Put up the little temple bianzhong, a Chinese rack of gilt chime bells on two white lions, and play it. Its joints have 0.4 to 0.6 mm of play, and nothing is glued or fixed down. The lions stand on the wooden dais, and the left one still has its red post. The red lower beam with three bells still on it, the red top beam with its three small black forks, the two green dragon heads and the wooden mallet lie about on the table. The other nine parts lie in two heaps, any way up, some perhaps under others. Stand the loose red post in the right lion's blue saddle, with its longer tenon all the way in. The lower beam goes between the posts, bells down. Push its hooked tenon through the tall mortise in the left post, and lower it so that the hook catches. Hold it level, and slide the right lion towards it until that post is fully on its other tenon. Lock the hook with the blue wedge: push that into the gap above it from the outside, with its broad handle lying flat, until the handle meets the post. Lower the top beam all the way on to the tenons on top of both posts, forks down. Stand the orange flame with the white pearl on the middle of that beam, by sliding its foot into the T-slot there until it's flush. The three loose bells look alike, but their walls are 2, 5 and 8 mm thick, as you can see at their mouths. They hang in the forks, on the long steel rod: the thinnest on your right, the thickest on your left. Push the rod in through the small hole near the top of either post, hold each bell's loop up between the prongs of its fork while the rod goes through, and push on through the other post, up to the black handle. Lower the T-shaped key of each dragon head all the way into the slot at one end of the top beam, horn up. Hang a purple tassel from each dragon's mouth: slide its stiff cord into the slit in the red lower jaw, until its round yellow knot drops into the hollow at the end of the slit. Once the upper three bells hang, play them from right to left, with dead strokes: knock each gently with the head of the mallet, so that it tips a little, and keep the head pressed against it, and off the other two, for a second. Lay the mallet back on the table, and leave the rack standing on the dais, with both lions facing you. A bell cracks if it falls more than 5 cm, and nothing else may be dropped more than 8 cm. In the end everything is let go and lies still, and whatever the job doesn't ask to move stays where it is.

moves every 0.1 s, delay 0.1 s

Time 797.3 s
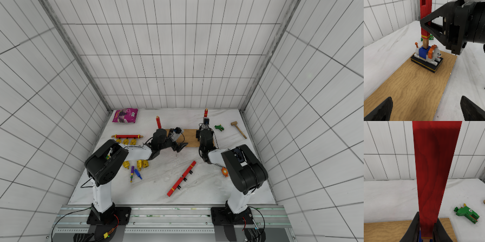C551 R534666380511517598599498489016 L501677360582535546549499413093

R499504500
R499504500
R499504500
R500505500
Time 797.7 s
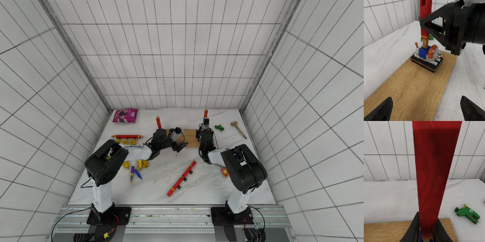C551 R534666380511516598599499489016 L501677360582535546549499413093

R499506500
R499507500
R500507500
R500507500
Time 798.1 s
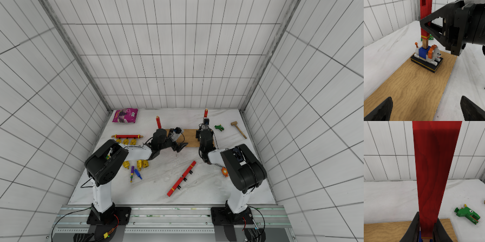C551 R534666380511515598599499489016 L501677360582535546549499413093

R500508500
R500507500
R499508500
R500507500
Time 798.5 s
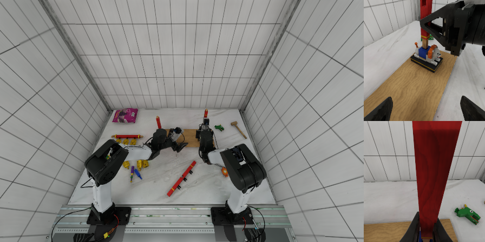C551 R534666380511515598599499489016 L501677360582535546549499413093

R499507500
R500507500
R500507500
R500507500
R500507500
R500506500
R500506500
R500506500
R500506500
R500506500
R500504500
R500502500498499500490
R502500500
R503498501
R502498500
R501498500
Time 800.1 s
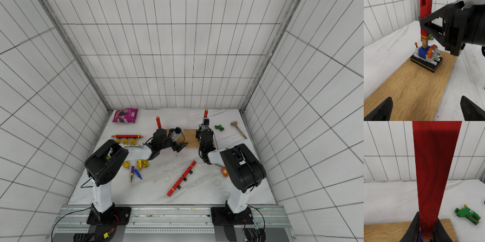C551 R534666380511515598599499489016 L501677360582535546549499413093

R501498500
R501498500
R501499501
hold
R499500501
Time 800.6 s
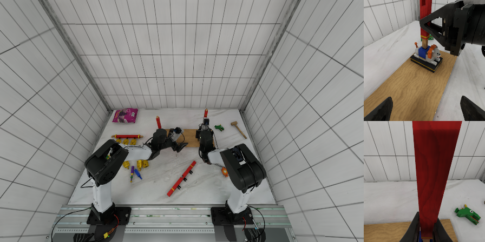C551 R533667380509517598600498491016 L501677360582535546549499413093

R498495501
R498493500
R498492499
R500492499
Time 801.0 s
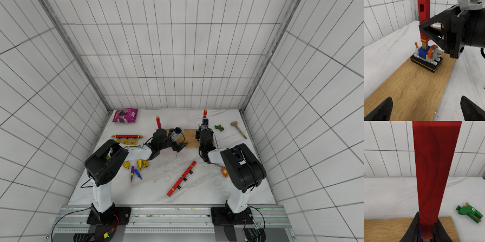C551 R533669380509519598600498491016 L501677360582535546549499413093

R500492498
R503492498
R505492498503502501490
R505493499502502501490
R504493499
R504493499
R504493500
R502493500
R500494500503500501490
R500494500
R500495500
R500493499503501501490
R500493499503501501490
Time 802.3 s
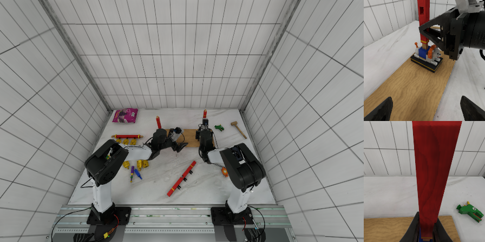C551 R533670380509520598600497492016 L501677360582535546549499413093

R500493499503501501490
R501494499503501501490
R501494499504501501490
R502494499503501501490
R501493499504501501490
R501493499504501501490
R501493499504501501490
R502493499503501501490
R501493499503501501490
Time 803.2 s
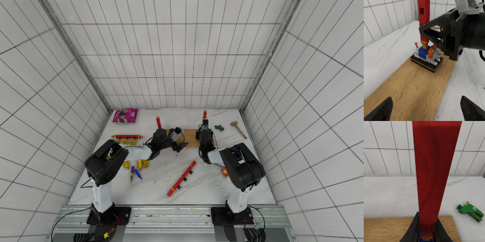C551 R533670380509519598600498492016 L501677360582535546549499413093

R501493499
R501493500
R501493500
R501493500
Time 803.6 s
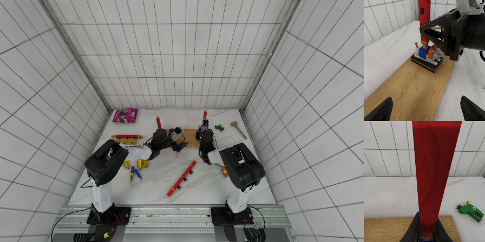C551 R533670380509518598600498491016 L501677360582535546549499413093

R501494500
R501494500
R501496500
R501499501
R501501501
R501503501
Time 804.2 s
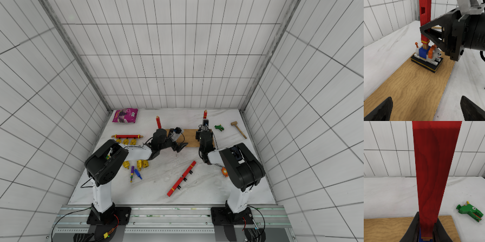C551 R533669380509517598600498491016 L501677360582535546549499413093

R502507502
R504509502
R504511502
R502511502
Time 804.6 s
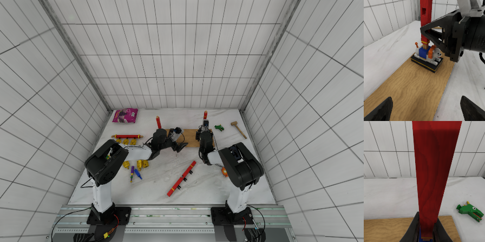C551 R533671380509516598600499491016 L501677360582535546549499413093

R501511502
R501511502
R502511502
R502510501
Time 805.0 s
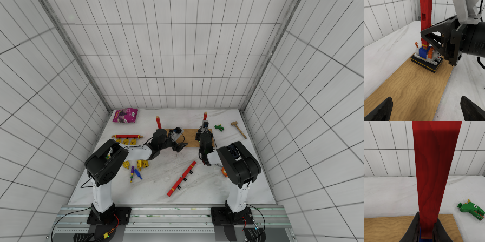C551 R533673380509516598600499491016 L501677360582535546549499413093

R501508501
R501506502
R501506502
R501506502
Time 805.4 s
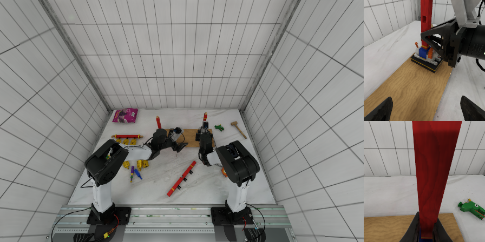C551 R533673379509516598600499491016 L501677360582535546549499413093

R501506502
R501505502
R501505502
R501502501
R501502501
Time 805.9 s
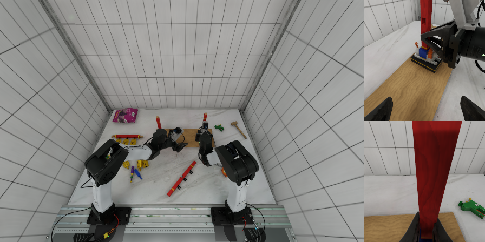C551 R533674380509516598600499491016 L501677360582535546549499413093

R501502501
R501502501
R501502501
R501502501
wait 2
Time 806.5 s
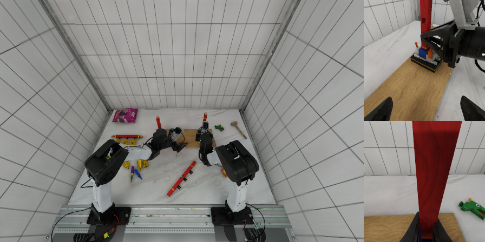C551 R533674380509516598600499491016 L501677360582535546549499413093

hold
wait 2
R500501500499501499527
R501501500499501499527
R500501500499501499521
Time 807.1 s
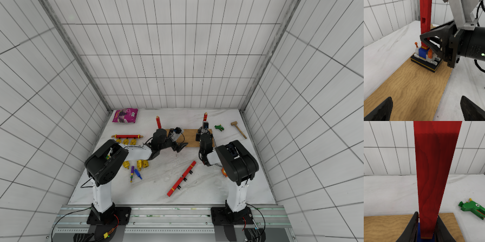C551 R534676380509518598600498491040 L501677360582535546549499413093

R497496500
R496493500
R496493500
R497494500
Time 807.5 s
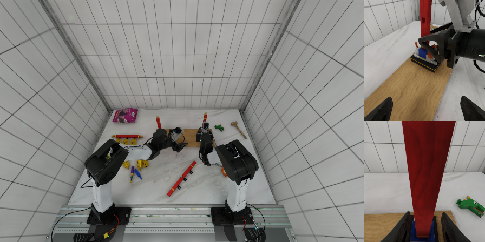C551 R535676380511518598599498490041 L501677360582535546549499413093

R497495500
R497495500
R497495500
R498496500
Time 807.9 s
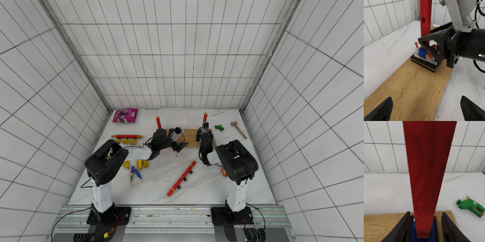C551 R534676380511518598599498490041 L501677360582535546549499413093

R499496500
R500496500
R500496500
R500496500
R500496500
R500497500
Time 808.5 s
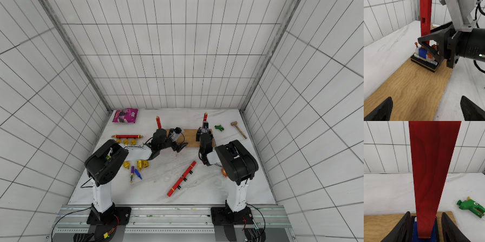C551 R534675380510517598599498490041 L501677360582535546549499413093

hold
hold
hold
R497497485500499501500
R495494471501498501500
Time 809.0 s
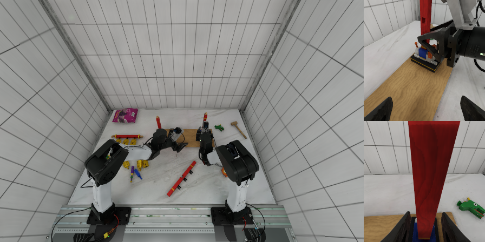C551 R534674378510517598600498491041 L501677360582535546549499413093

R504488464500492502500
R516483467500487504500
R525478475501481504500
R527480478500476504500
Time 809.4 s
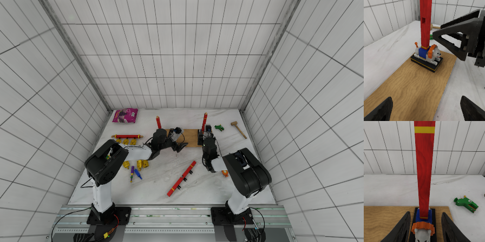C551 R538666369501513599600502498041 L501677360582535546549499413093

R517488473498471502500
R507495467497467500500
R494505472496472499500
R490508468496473499500
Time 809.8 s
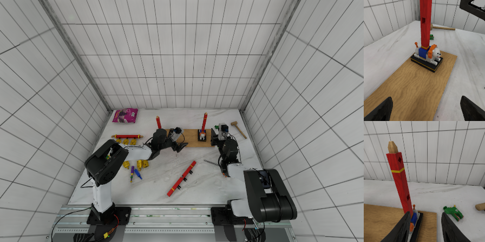C551 R549656362479507597598504521041 L501677360582535546549499413093

R490509462496472500500
R495507463496476500500
R496503459499477500500
R490505457499476500500
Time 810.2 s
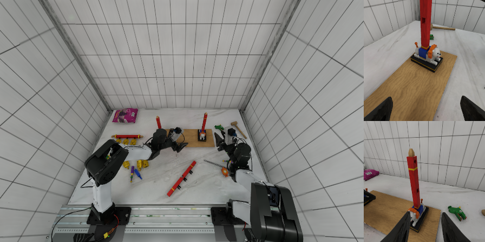C551 R550652352461505592592502539041 L501677360582535546549499413093

R490509455498476500500
R491510468497482500500
R489511472496483500500
R489514474496486501500
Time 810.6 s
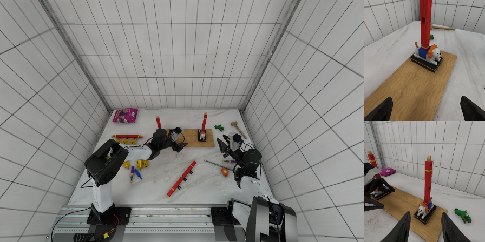C551 R549650343447503585585499553041 L501677360582535546549499413093

R493514474496488501500
R494514476496489501500
R495512480496491501500
R496512483496492502500
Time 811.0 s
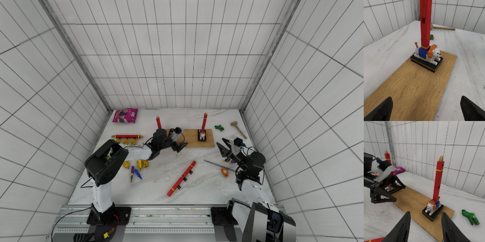C551 R548650337441502581581497559041 L501677360582535546549499413093

R496513484495493502500
R497513485495494502500
R497512486496494502500
R497513487496495502500
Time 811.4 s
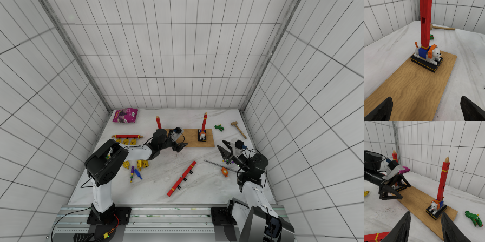C551 R547649333436501577577496564041 L501677360582535546549499413093

R498514491495496503500
R499512493495497502500
R499510496496498502500
R500510497496499502500
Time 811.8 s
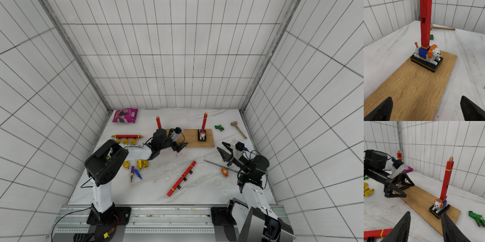C551 R547650332435502576576496565041 L501677360582535546549499413093

R500511497496499502500
R500511497496499502500
R500510498496499502500
R500507499497500502500
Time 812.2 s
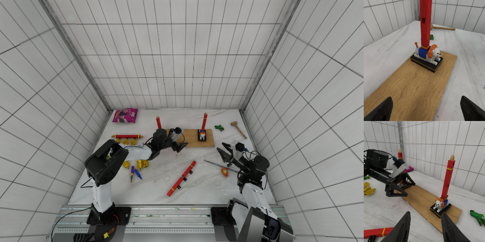C551 R547652332434502575575499566041 L501677360582535546549499413093

R500504500
R500502500
hold
hold
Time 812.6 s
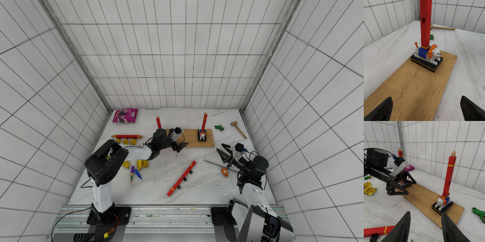C551 R547653331434503575575500566041 L501677360582535546549499413093

hold
L509481510500498495490
L517461521500497490490
L524442530501495486484
L527431532501495483489
